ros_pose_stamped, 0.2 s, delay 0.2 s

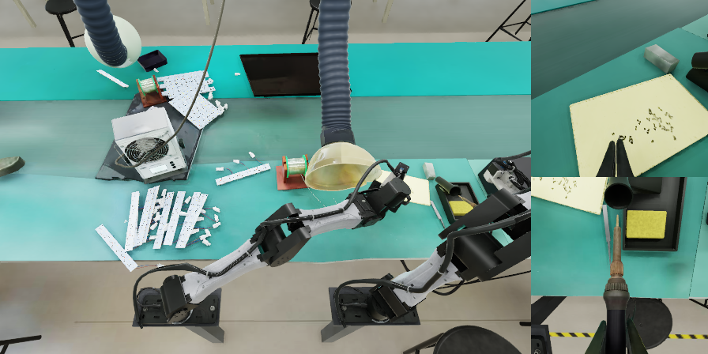R 189 -538 162, 23 1 -97, 2 -100 -1, 15. L 357 -372 46, 71 -56 -43, -62 -79 2, 0. Camera -146 25 842, 56 1 -83, 0 -100 -1
right_pose: {position: {x: 0.1893, y: -0.5379, z: 0.1621}, orientation: {x: -0.993, y: -0.008, z: -0.116, w: 0.006}}
right_gripper: {position: 0.0148}
left_pose: {position: {x: 0.3568, y: -0.3723, z: 0.0460}, orientation: {x: 0.801, y: -0.272, z: 0.502, w: 0.181}}
left_gripper: {position: 0.0000}

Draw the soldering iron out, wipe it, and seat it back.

right_pose: {position: {x: 0.1957, y: -0.5383, z: 0.1580}, orientation: {x: -0.993, y: -0.007, z: -0.121, w: 0.010}}
right_gripper: {position: 0.0000}
left_pose: {position: {x: 0.3189, y: -0.3578, z: 0.0709}, orientation: {x: 0.798, y: -0.269, z: 0.503, w: 0.196}}
